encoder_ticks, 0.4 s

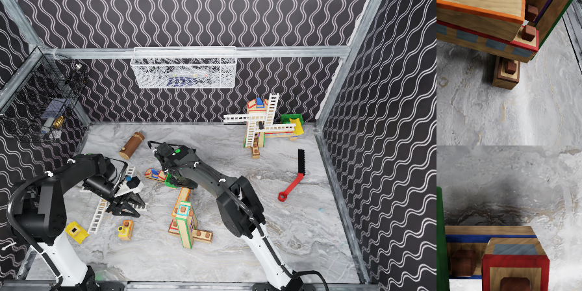R joints 46 134 120 -68 13 56, 369 18 76, 25 -5 -97, -20 -98 0, 32. L joints 7 107 70 -80 50 101, 247 180 113, -30 -76 -57, -93 10 34, 45. Camera -101 -108 914, 62 1 -79, 1 -100 -1
2570,3571,3415,1275,2197,2685,32,2131,3269,2844,1132,2620,3202,45

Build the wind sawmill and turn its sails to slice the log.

2564,3557,3386,1291,2196,2678,0,2131,3269,2844,1132,2620,3202,46
